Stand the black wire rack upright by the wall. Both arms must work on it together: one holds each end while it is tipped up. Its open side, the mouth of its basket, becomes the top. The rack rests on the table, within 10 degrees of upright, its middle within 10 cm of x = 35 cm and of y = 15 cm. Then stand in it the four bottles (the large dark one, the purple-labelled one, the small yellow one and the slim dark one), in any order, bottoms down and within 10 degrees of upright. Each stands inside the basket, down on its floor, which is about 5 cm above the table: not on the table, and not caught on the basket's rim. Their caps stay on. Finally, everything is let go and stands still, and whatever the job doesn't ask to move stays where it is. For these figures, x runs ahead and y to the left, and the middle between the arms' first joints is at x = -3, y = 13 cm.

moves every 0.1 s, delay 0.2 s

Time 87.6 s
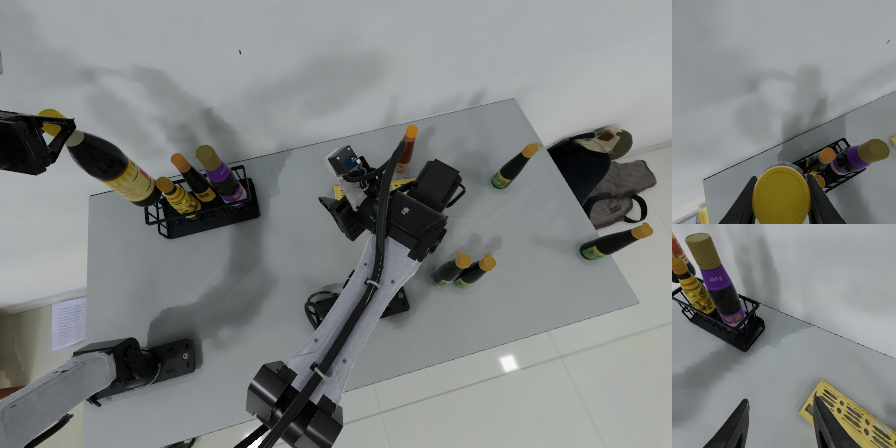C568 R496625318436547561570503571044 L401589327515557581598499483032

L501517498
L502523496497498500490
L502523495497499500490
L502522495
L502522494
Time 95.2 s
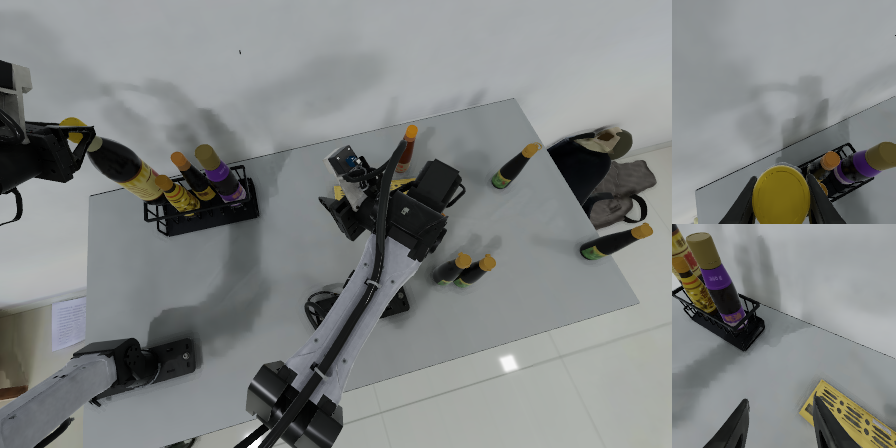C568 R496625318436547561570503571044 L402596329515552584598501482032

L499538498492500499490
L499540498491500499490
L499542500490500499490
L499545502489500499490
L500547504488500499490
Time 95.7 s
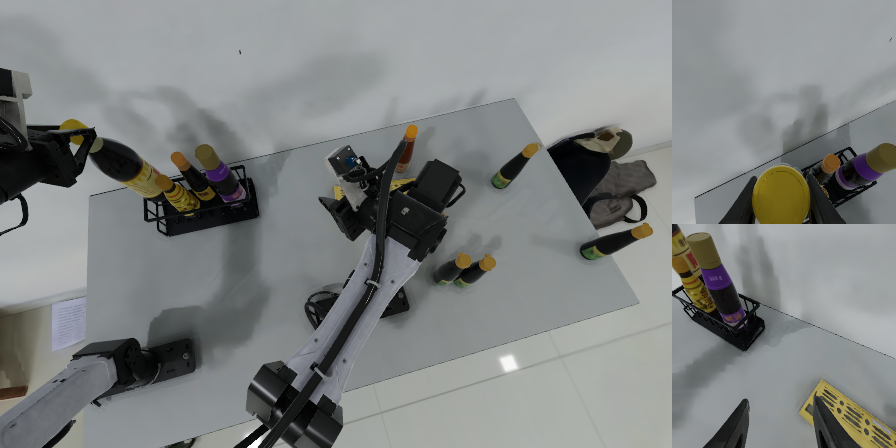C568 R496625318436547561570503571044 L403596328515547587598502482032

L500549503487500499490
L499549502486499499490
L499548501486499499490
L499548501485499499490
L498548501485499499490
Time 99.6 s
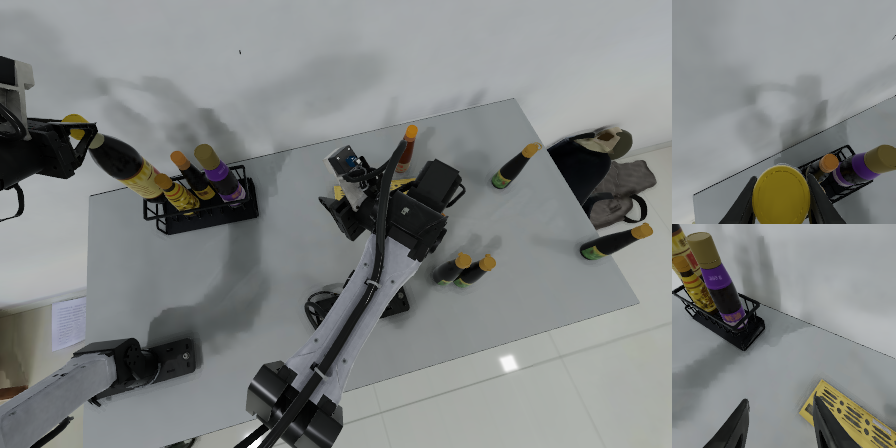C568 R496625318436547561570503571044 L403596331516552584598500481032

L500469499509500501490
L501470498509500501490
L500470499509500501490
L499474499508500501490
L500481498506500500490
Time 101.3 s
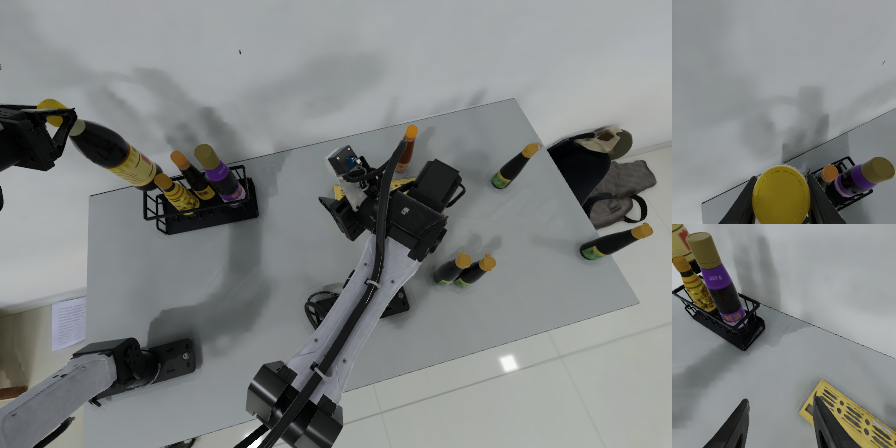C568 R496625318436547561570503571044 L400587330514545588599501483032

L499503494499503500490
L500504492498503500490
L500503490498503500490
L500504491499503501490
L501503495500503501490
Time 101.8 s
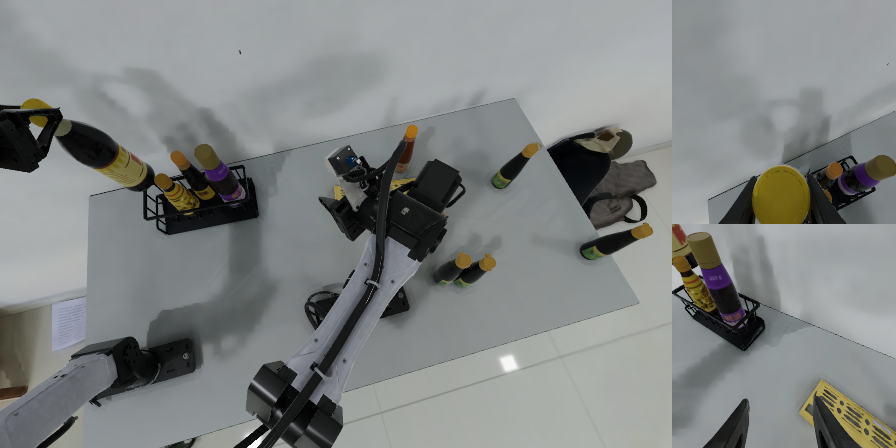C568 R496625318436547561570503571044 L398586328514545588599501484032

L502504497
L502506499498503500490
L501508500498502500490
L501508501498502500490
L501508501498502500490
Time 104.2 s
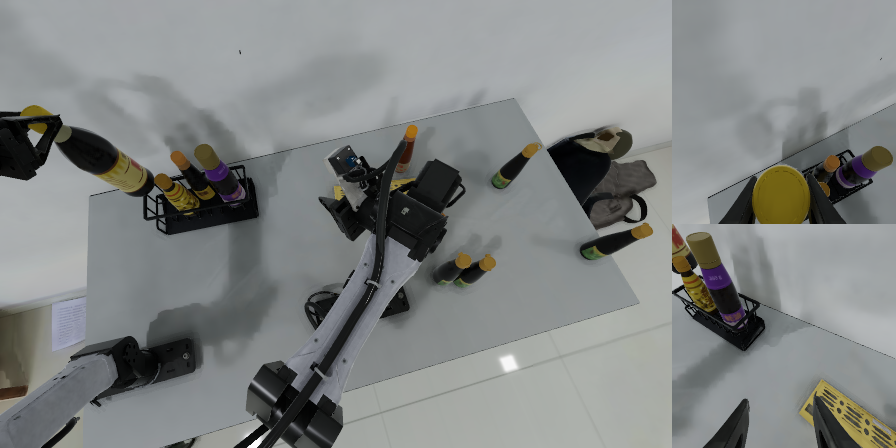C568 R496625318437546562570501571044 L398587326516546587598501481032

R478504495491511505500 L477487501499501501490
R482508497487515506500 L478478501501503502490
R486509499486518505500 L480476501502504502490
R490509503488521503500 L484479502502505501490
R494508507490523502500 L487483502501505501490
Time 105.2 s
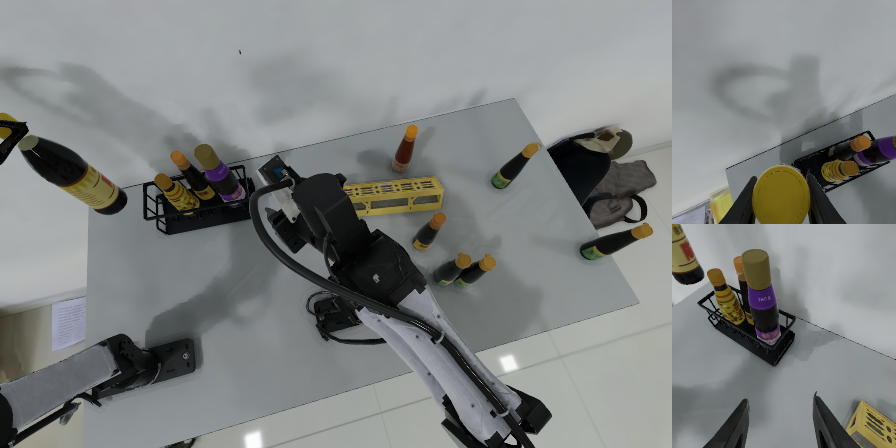C568 R471623311439551560571502571046 L382590326514559580599497484032

R490481519504529504500 L503486499504503500490
R482477514505526505500 L503488499503502500490
R470478509504524505500 L502492500
R467481509504524504500 L501497500
R467480508504524506500
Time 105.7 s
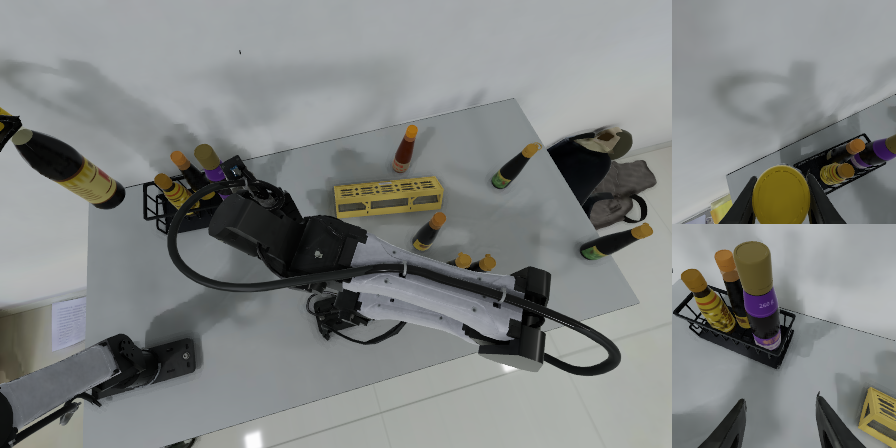C568 R460625312456558569584499554049 L383587326516556581598498482032

R466479507505522507500
R478479506505517508500
R476480506505517508500
R471481504504517506500
R460482503504517506500
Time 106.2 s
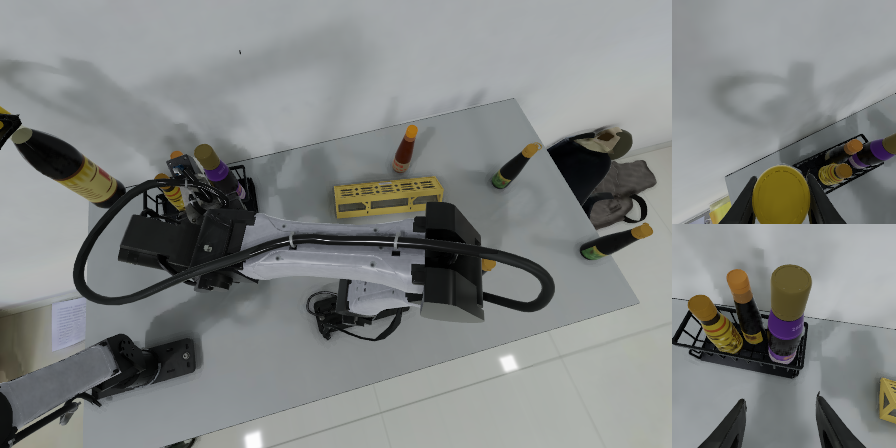C568 R446624312473560575593496536049 L384586326517556581598498481032

R472486503505513507500
R471485504505513508500
R468485504505514506500
R456487504505515506500
R455494506504516506500
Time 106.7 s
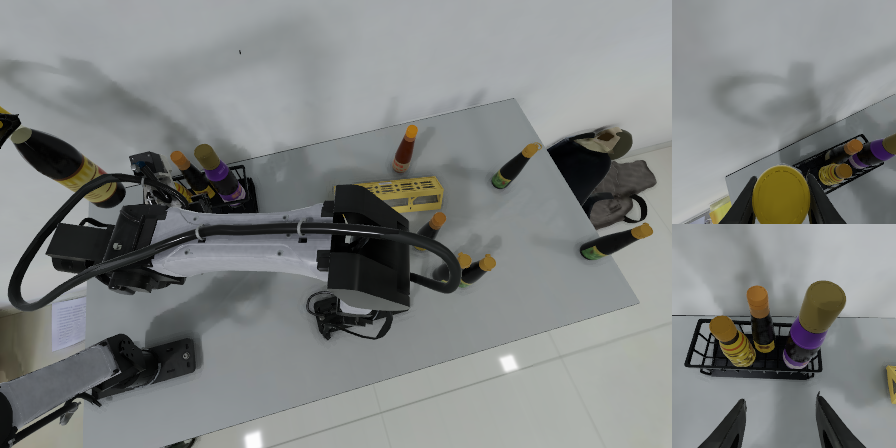C568 R434622312486561578598495522049 L384586326517556581598498481032

R458496508505515507500
R467495508505512507500
R477499511506509506500
R483501514506507506500
R486503515506506504500
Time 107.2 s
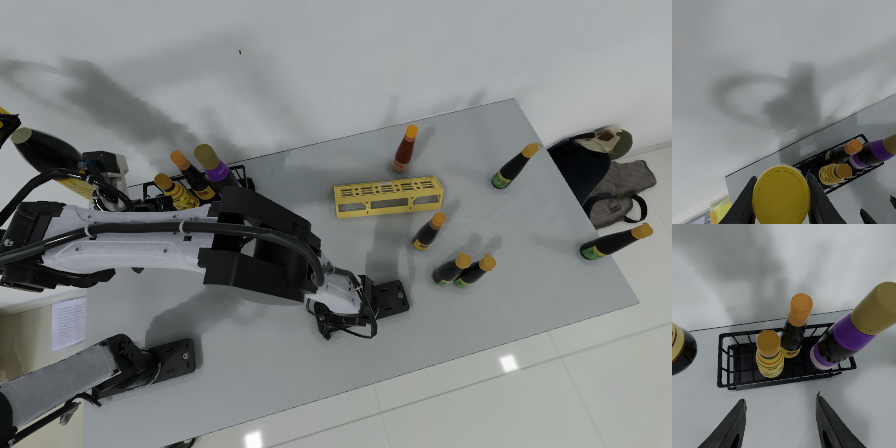C568 R418624313498563578600496506049 L384586326517556581598498481032

R491500513506505502500
R495500514506504502500
R497499514506502502500
R499500515506502501500
R503503514505501498500
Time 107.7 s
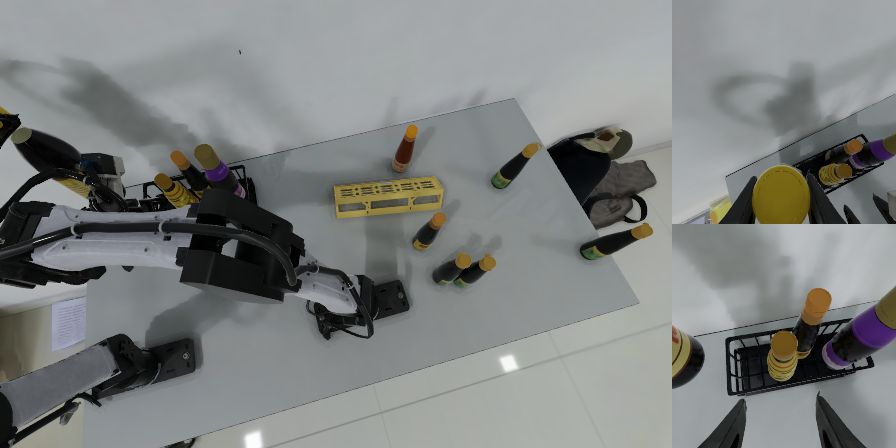C568 R413627315499563578600499501049 L384586326517556581598498481032

R504504513505501497500
R504504513505501497500
R504503512505501497500
R504501510505500497500
R504499508505500497500
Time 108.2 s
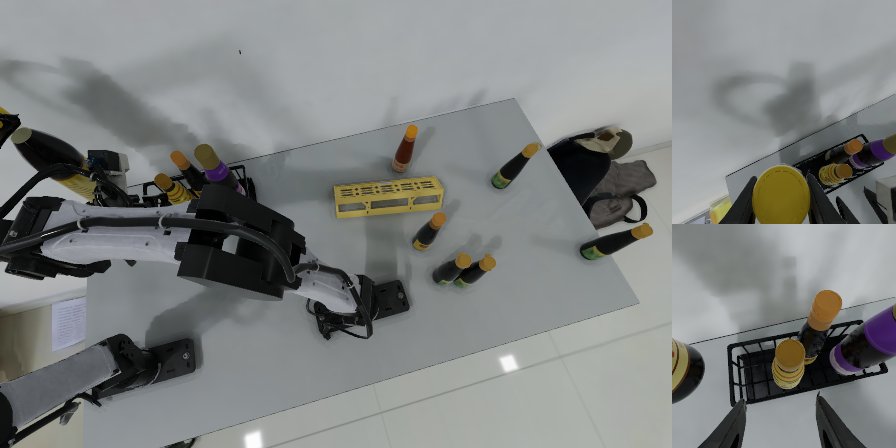C568 R413629318499562578600501500049 L383586326517556581598498481032

R504497507505500498500
R504495507505501498500
R504494507505501498500
R504494507505501499500
R504494506504501499500
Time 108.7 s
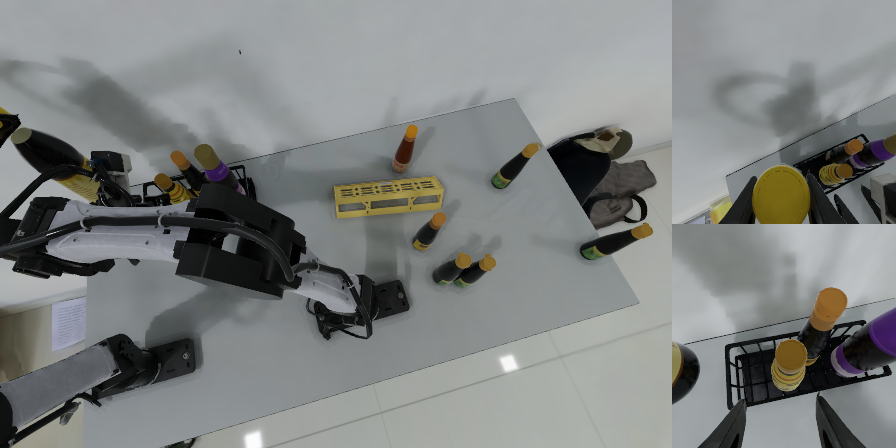C568 R412631319499562578600500501049 L383586326517556581598498481032

R503496504503501499500
R501496502
R501497501
R500498500
hold
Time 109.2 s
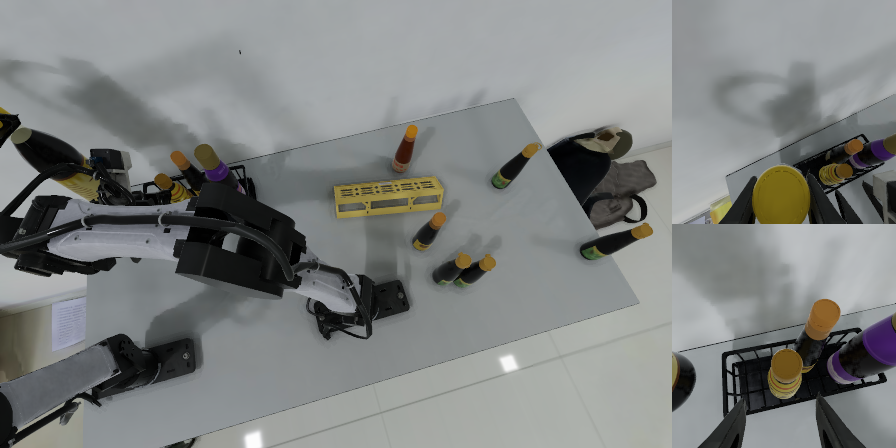C568 R413630320501559581600499500049 L383586326517556581598498481032

hold
R500502508
R502504517
R503509521
R505511519
R503509513499498498500
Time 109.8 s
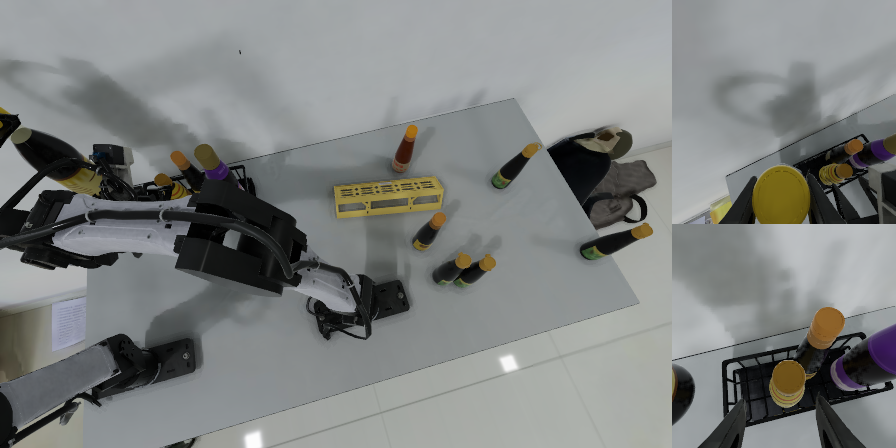C568 R413631324501558581600501498049 L383586326517556581598498481032

R502508509499497498500
R501504504499497499493
R501501501498498500493
R501497499
R500497498
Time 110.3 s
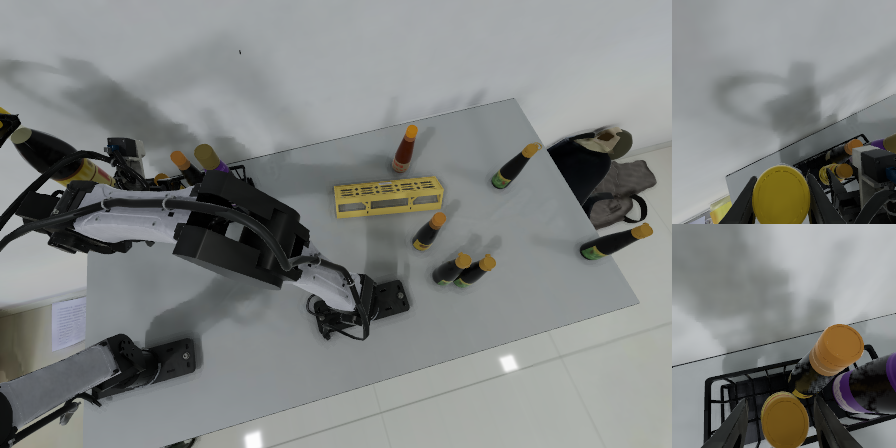C568 R414635330502558582600498499044 L383586326517556581598498481032

R500497498
R500497498
R500497498499499502493
R500499499499499501493
hold
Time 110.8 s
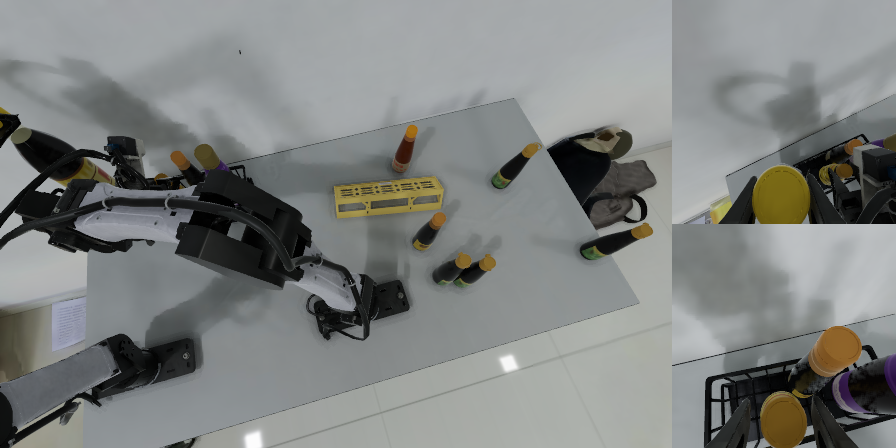C568 R414635330501558581600499500041 L383586326517556581598498481032

R500502499
hold
hold
R499500500500500500464
R500500500500501500464
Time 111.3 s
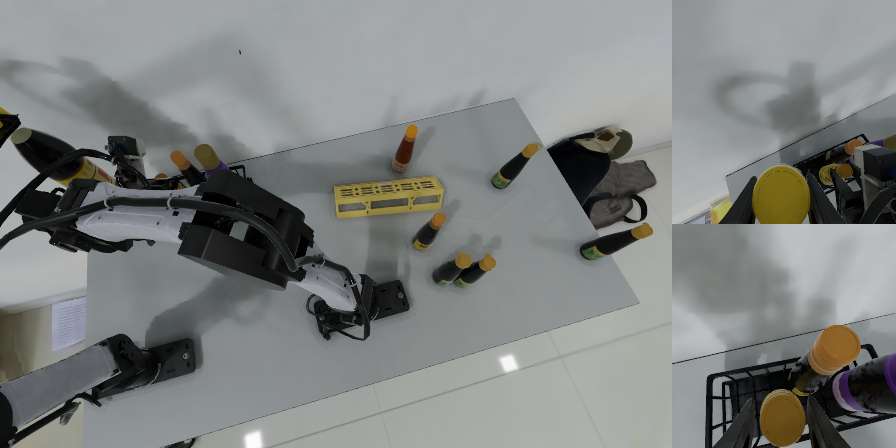C568 R414635329500559581600499500036 L383586326517556581598498481032

R500500500500501500474
R499499500500500500474
R500500500500500500474
R500495500
R501491500
R502488500
R502485500
R503484500
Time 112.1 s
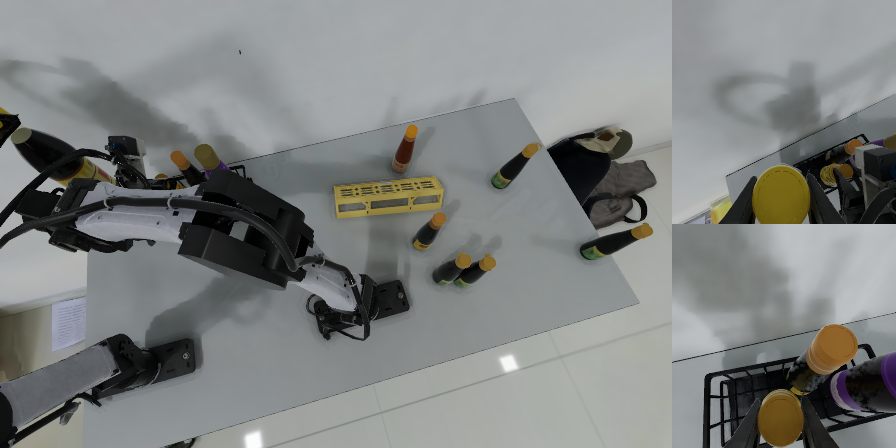C568 R415635329501560580600497500026 L383586326517556581598498481032

R504483500502501503490
R504484501502501504490
R503485501502501504490
R503488501502501503490
R503490501
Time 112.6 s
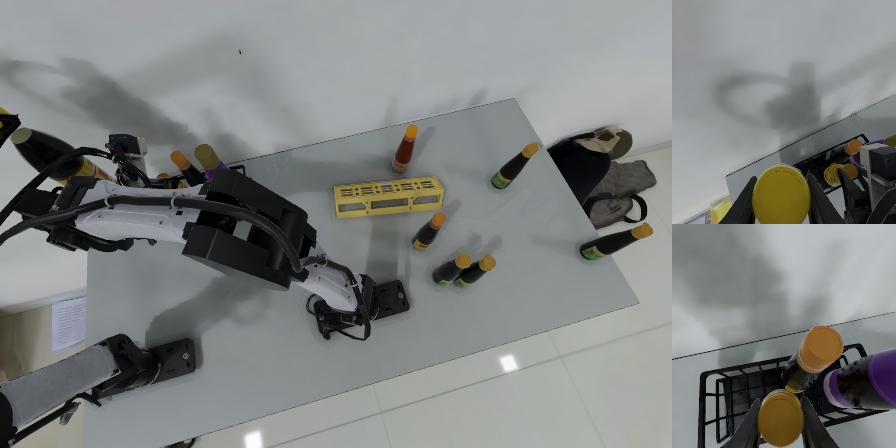C568 R416633329502560580600497501026 L383586326517556581598498481032

R502492501
R502492501
R502492501
R502492501
R501494501
R501496501
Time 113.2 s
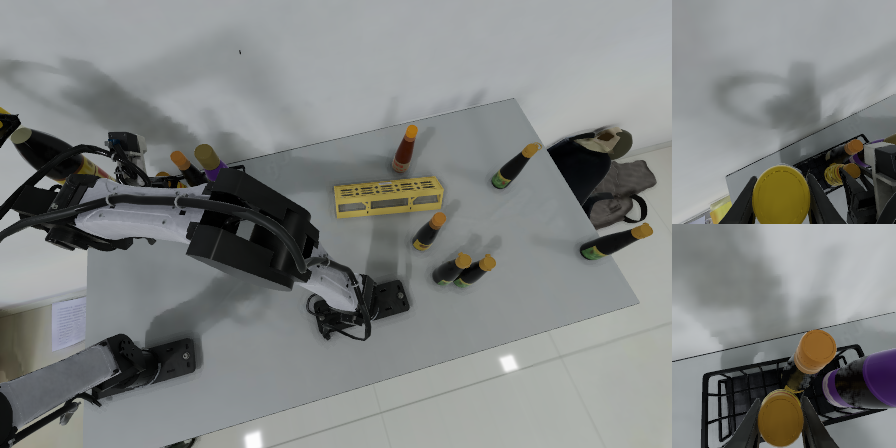C568 R417632329501560580600498500026 L383586326517556581598498481032

R500498501
hold
hold
hold
hold
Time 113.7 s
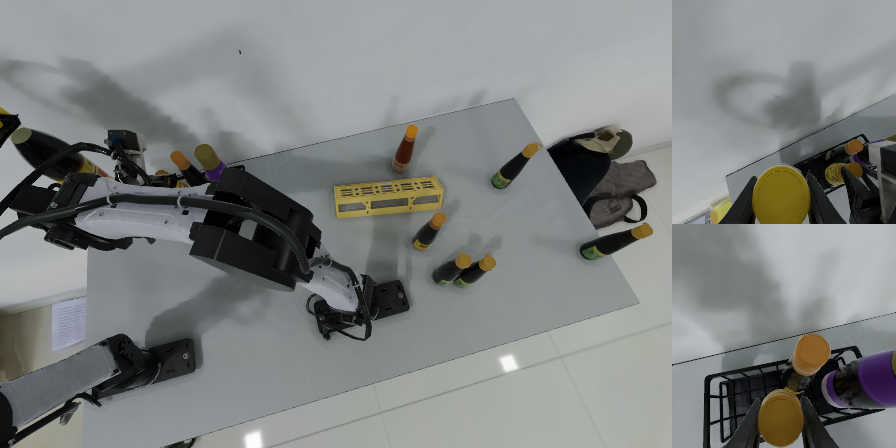C568 R417630329501560580600499500026 L383586326517556581598498481032

hold
R500503499
R500506499
R501508498
R501511498
R501510498
R500509498
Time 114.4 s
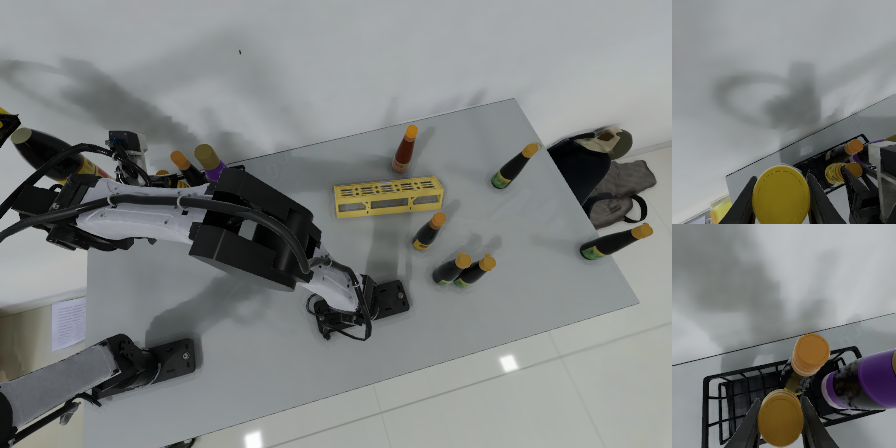C568 R417631329501559581600499499026 L383586326517556581598498481032

R500507498
R500507498
R500506498500499500515
R500505498500499500515
R500504498500499499513
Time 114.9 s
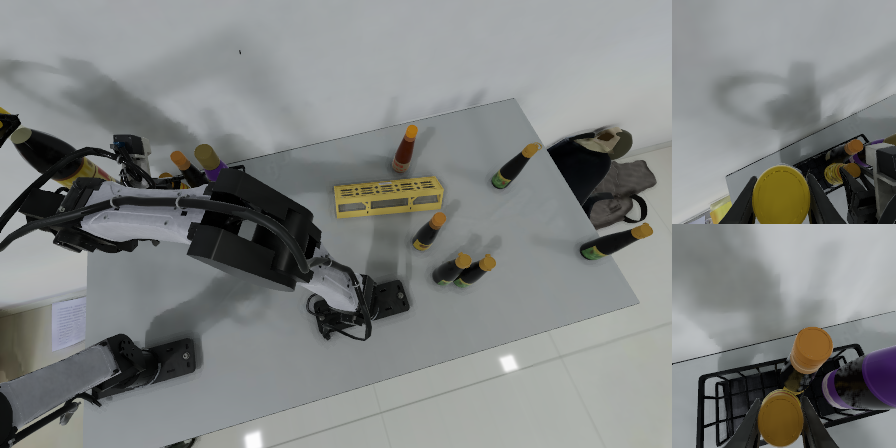C568 R417633329501559581600499499027 L383586326517556581598498481032

R500506497
R500508497
R500509497
R499498489
R498486481
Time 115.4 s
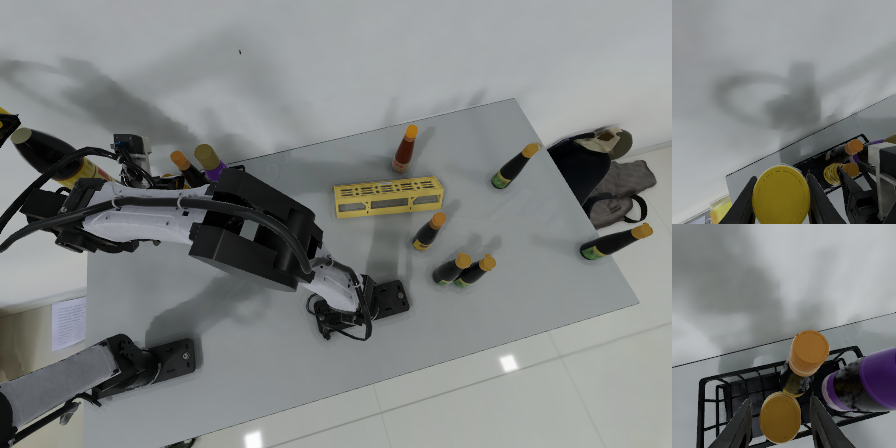C568 R418633329501558582600500499040 L383586326517556581598498481032

R497474474
R492465470501498506500
R492475479501499507500
R499481478504496507500
R506483474506492505500
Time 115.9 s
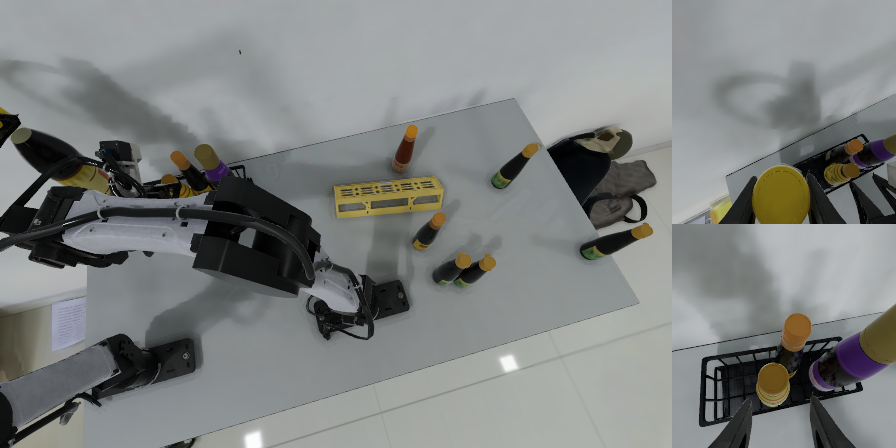C568 R419627321502559581600494502040 L383586326517556581598498481032

R515490468509486503505 L508501501
R518498467511482502505 L515501502
R523507470512480499500 L523503503
R524512472513479496500 L530505503
R523513475513479494500 L530508501
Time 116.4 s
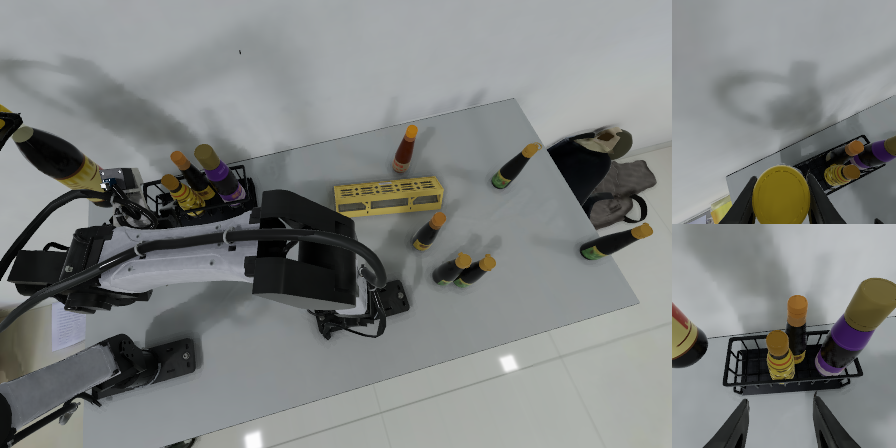C568 R423624309482551584598506517045 L385586327516556581598499481032

R520513479513481493500 L526511499
R516511484511486492500 L518511499499497499490
R513511487510488492500 L514511499499496500490
R509510489508490494500 L512511498499497500490
R508509490507491495500 L511510497499497501490
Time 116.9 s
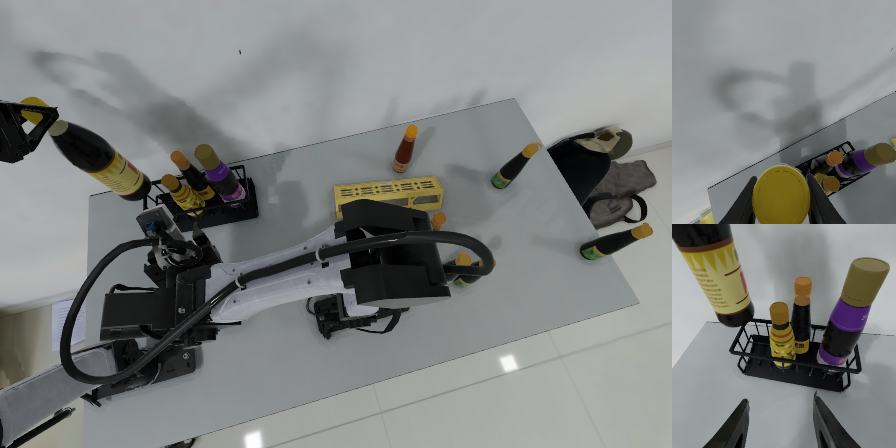C568 R431628300460538583591506541045 L396587330519555581598498479032

R505506493505494495500 L510510497
R502504496503496495500 L509509497
R499503498502498496500 L508509496
R499503498501499497500 L506507495
R499503498 L506507496
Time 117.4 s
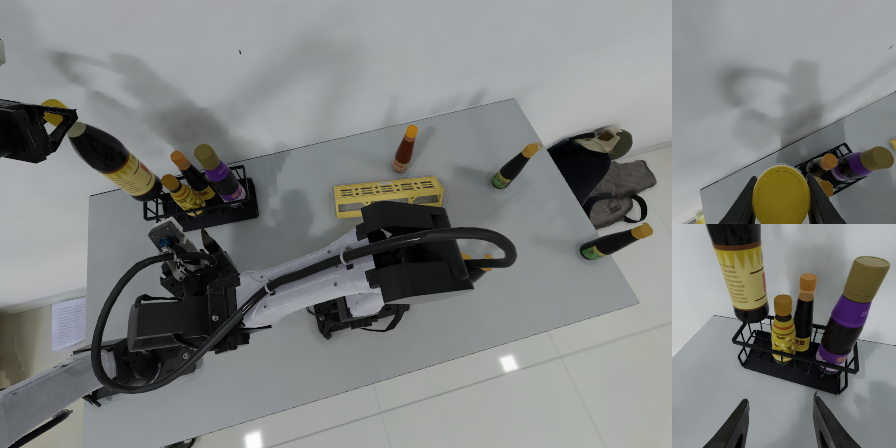C568 R434630297454534582587502549045 L400590331518556581598498480032

R498503498 L506507496
R498503498 L506507496
R499503498 L504506495
R499503499 L502504495
R498501499 L501503495
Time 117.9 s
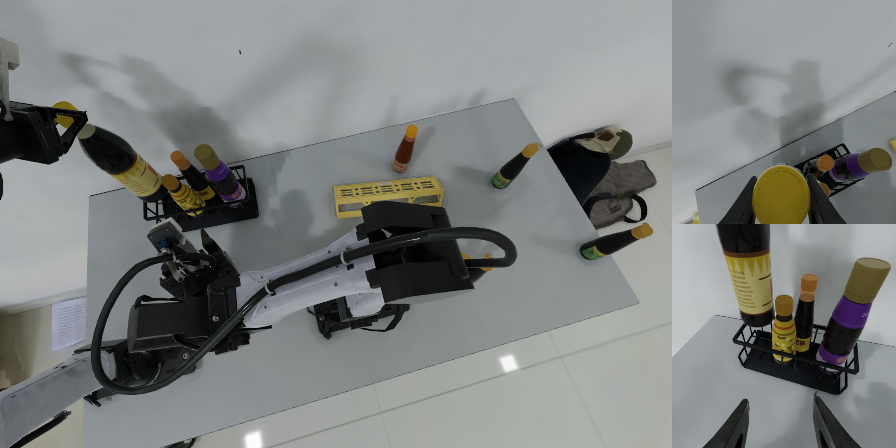C568 R434630297453534582587501549045 L402591332518556581598498480032

L501503495
L501503495
R499497500 L501503496
R499497500 L500502498
R499497500
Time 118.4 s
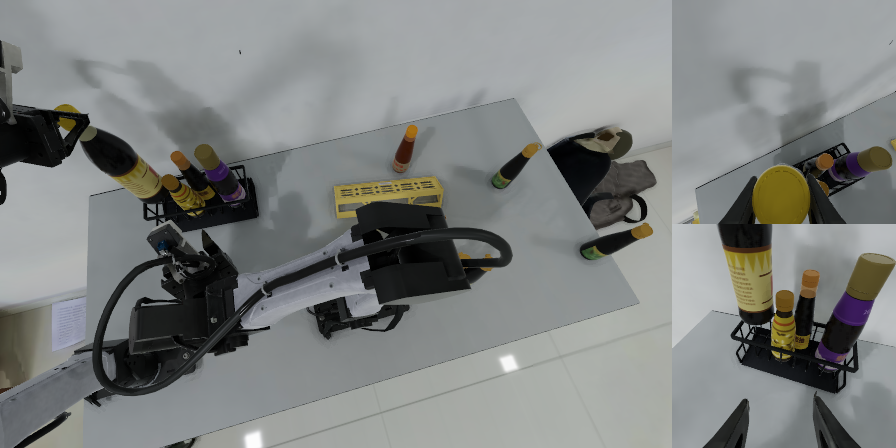C568 R434631297454535582587498550045 L403592331517556581598498481032

R499497500
R499497500
hold
hold
hold
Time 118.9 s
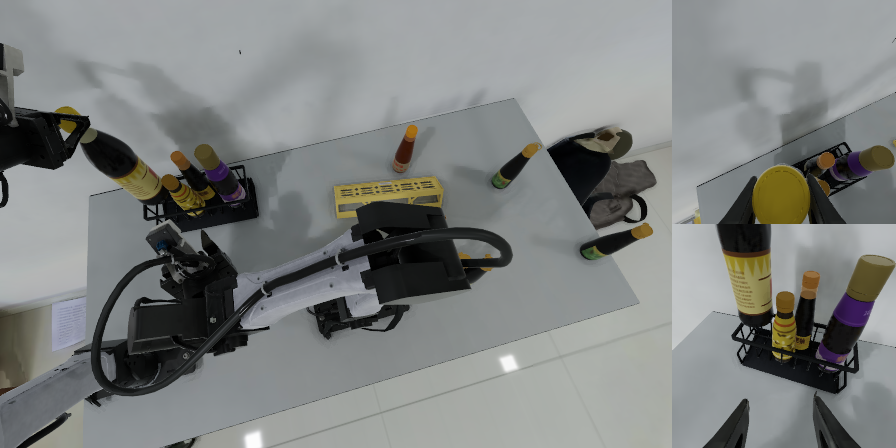C568 R433631296454535582587499550045 L403592331516556581598499482032

hold
L503501499
L506502498
L506503498
L504503498
L501504499
L499505500
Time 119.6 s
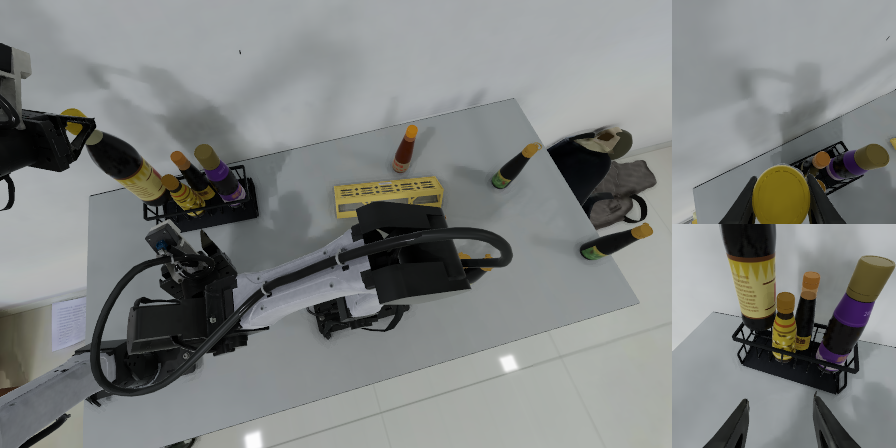C568 R433631296454535582587499550045 L405593330517556581598499481032

L498506500
L498507499
L498508499
L498508499
L498509500
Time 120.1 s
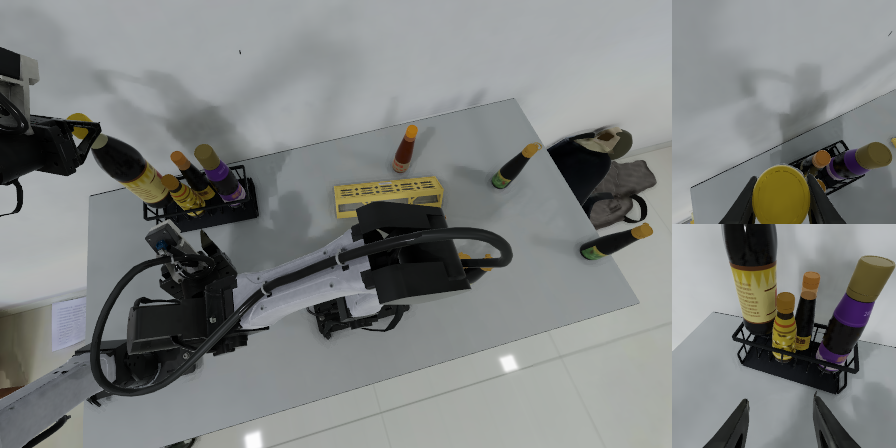C568 R433631296454535582587499550045 L405595330516556581598499481032

L498510500
L498512500
L497514500
L497514500
L497514500
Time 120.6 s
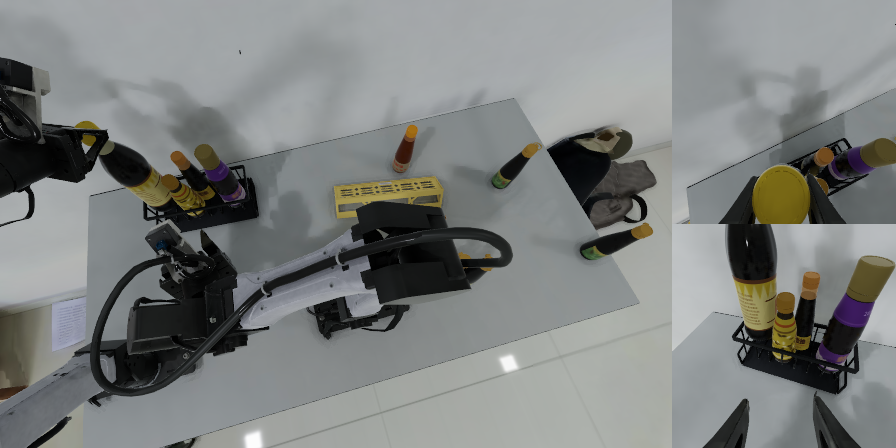C568 R433631296454535582587499550045 L405600330516556581598499481032

L497509500
L497508500
L496507501
L496507501
L497508501
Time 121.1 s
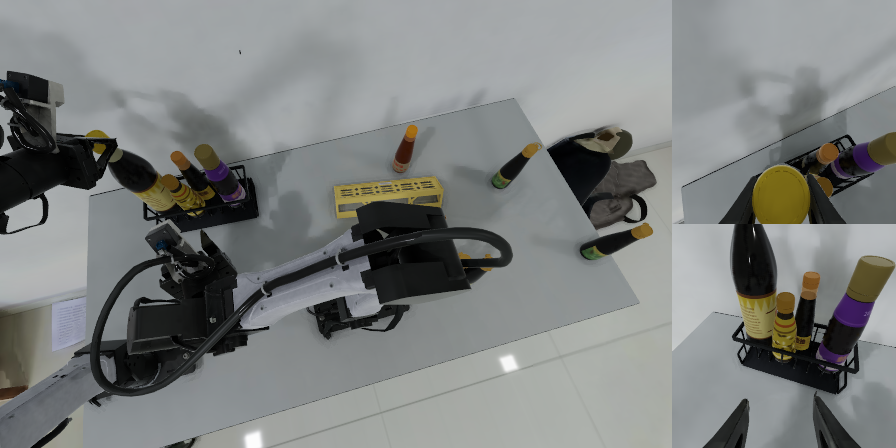C568 R433631296454535582587499550045 L405605330516556581598499481032

L497508501
L497506501
L497505500
L497502500
L497501500
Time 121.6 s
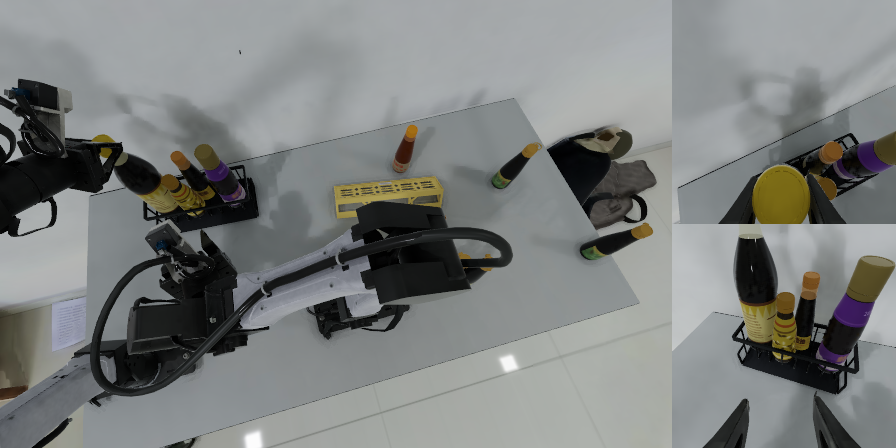C568 R433631296454535582587499550045 L405608330516556581598499481032

L497499500
L497499500
L498499500
L498499500
L498500500
L498499500
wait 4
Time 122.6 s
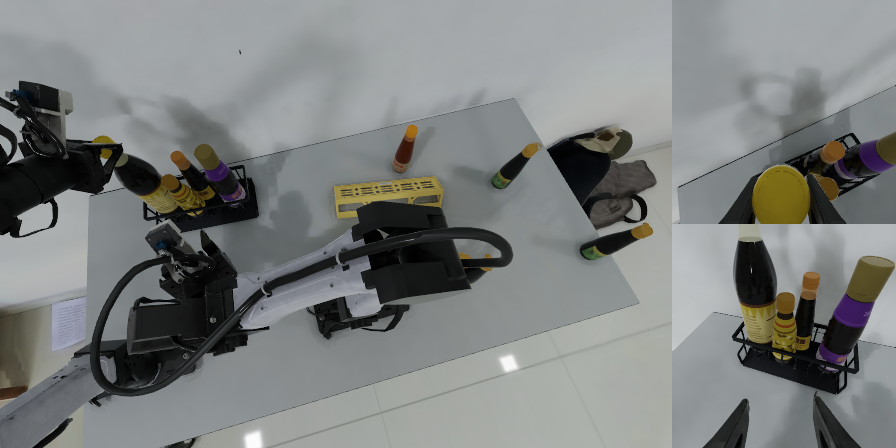C568 R433630296454535582587499550045 L405608330516556581598499481032

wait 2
L501501500
L501503500
L500503500500500500518
L500503500500500500518
L500503500500500500515
L500514499495500500500
L499521501492500500500
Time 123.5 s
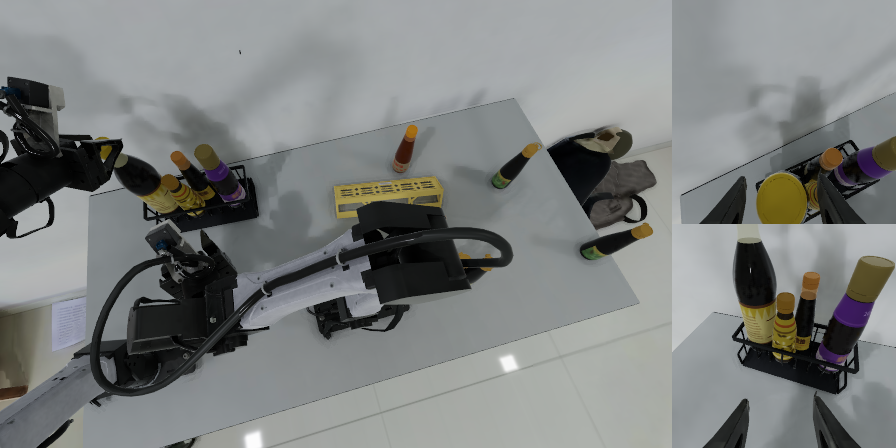C568 R433630296454535582587499550045 L405604330517551584598500481048

L498522502492499500500
L496512493492499500500
L495498484494499500500
L494476477
L494456474504501500500
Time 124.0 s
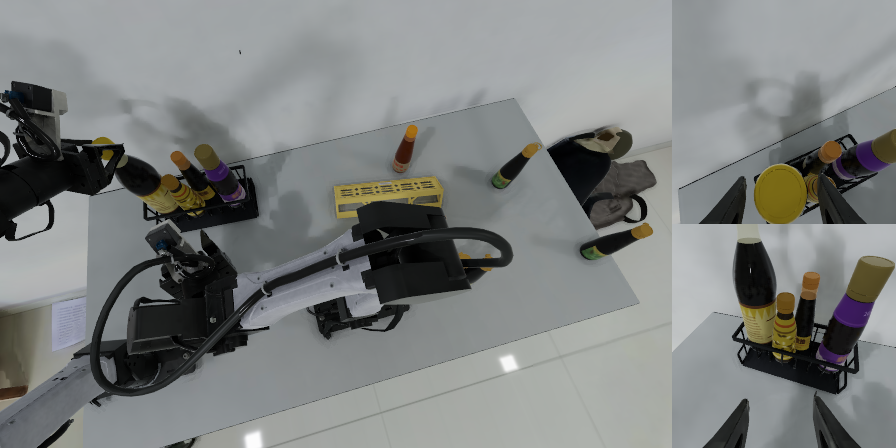C568 R433630296454535582587499550045 L404608328517556581598498481049

L495450473506501501500
L496455474505502501500
L499472484503502501500
L501485493503502500500
L502495498
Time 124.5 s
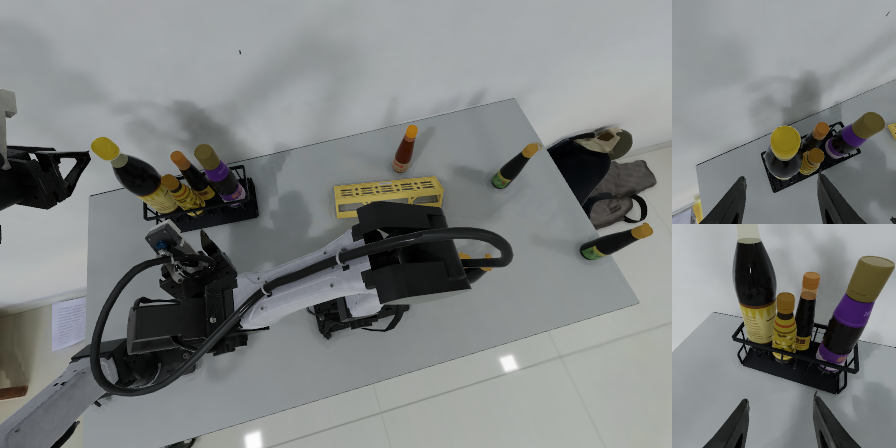C568 R433630296454535582587499550045 L401595317515557581598498483049

L501497498
L501498498
L501498498
L501498499
L501498499
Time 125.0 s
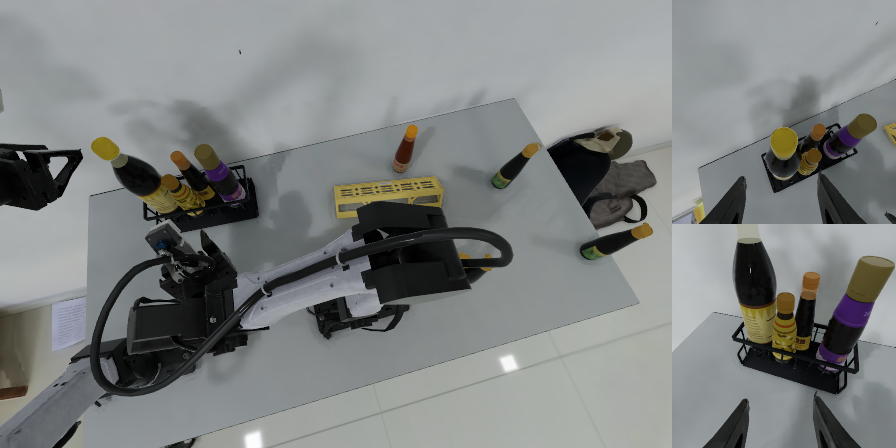C568 R433630296454535582587499550045 L401593317517555582598498481049

L500498499
L500498499
L500498500
hold
hold
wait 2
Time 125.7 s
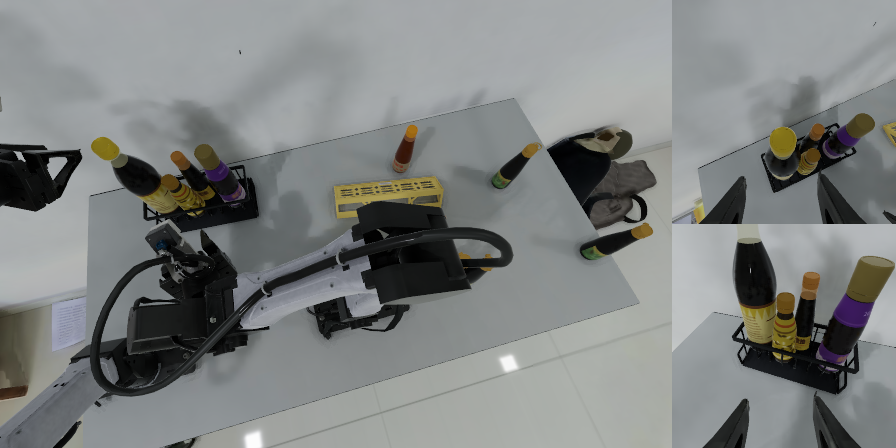C568 R433630296454535582587499550045 L402592316517555582598498481049

hold
hold
hold
hold
hold
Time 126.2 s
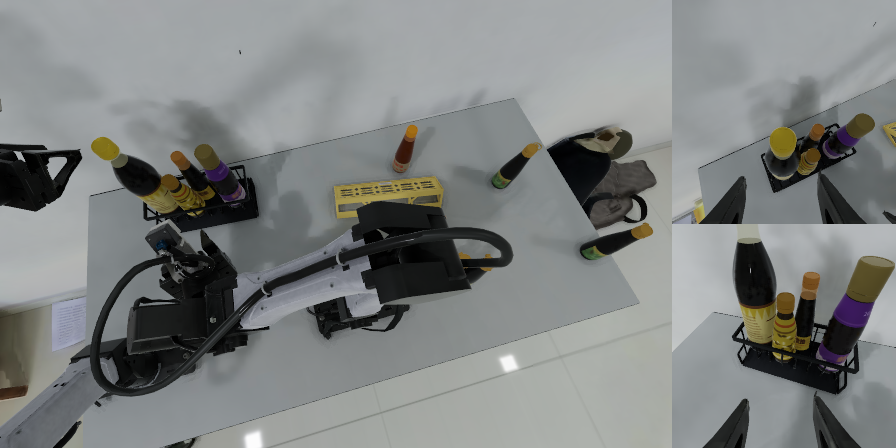C568 R433630296454535582587499550045 L402592316517555582598498481049

hold
hold
hold
hold
hold
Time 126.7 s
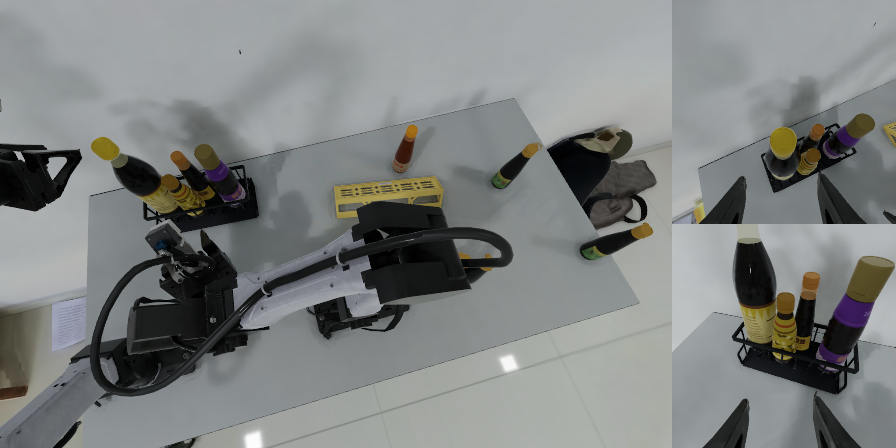C568 R433630296454535582587499550045 L402592316517555582598498481049

done
